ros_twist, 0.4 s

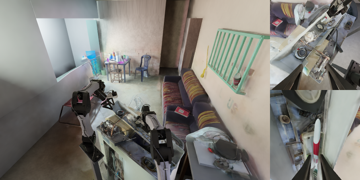R 379 53 98, 43 12 -90, 90 -7 42, 24. L 282 374 221, 35 -52 -77, -81 -58 2, 63. Camera -233 -323 855, 66 57 -49, 66 -75 0

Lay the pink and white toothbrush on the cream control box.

right_twist: {linear: {x: 0.003, y: 0.002, z: 0.002}, angular: {x: 0.00, y: 0.00, z: 0.00}}
right_gripper: {position: 0.024}
left_twist: {linear: {x: 0.000, y: 0.001, z: 0.000}, angular: {x: 0.00, y: 0.00, z: 0.00}}
left_gripper: {position: 0.061}
